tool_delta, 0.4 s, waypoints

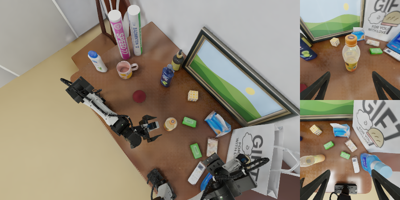R 311 762 -77, 36 88 31, 65 1 -76, 94. L 41 908 108, 89 39 26, 27 1 -96, 94. Camera 1083, 0 96 28, 100 0 0

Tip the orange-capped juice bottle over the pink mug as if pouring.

L510512522495502498500
